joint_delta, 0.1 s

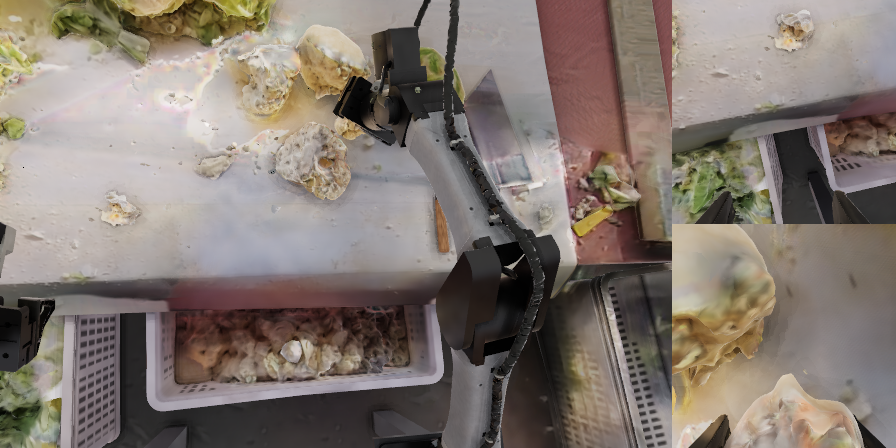R joints 9 140 120 -45 -4 36, 566 -123 61, 41 14 -90, -36 -88 -31, 66. L joints 27 71 65 -65 15 35, 251 313 194, 39 -8 -92, -17 -99 1, 57. Camera 201 39 771, 23 -16 -96, -5 -99 15

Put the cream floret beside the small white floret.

R478415438458457409494 L500500500500500500501
